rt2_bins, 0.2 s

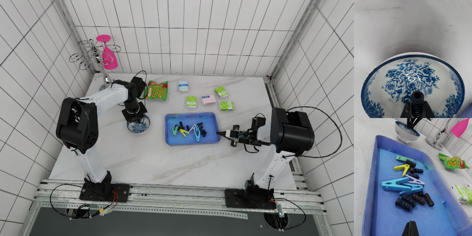R 285 -193 52, 26 95 -18, 88 -15 46, 0. L 327 205 77, 8 -1 -100, 54 -84 5, 12. Camera -176 -15 833, 57 3 -82, 5 -100 -1

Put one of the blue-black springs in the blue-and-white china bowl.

0 128 128 128 128 128 128 255 128 129 123 128 127 127 232
